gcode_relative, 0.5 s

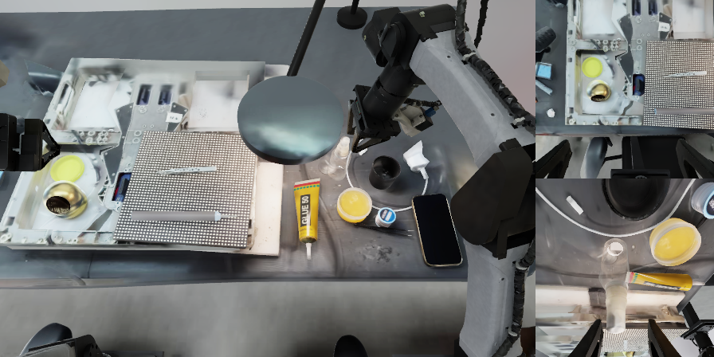R 404 -147 147, -6 27 -96, -100 -9 4, 40. L 272 358 308, 47 2 -88, 0 -100 -2, 93. Camera -1 4 710, 49 2 -87, 1 -100 -2

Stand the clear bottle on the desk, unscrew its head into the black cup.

T1 G91 G1 X0.2 Y5.4 Z-10.1 A0.2 B-0.4 C-0.3 S39.6
